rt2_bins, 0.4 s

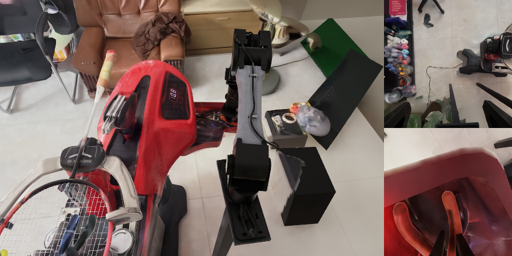R -98 -664 713, 0 1 -100, 56 83 1, 13. L 272 270 1240, 44 -2 -90, -3 -100 1, 92. Camera 148 -2 1508, -8 -62 -78, -99 12 0

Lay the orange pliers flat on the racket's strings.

0 128 124 140 127 128 128 255 128 128 128 128 128 128 0
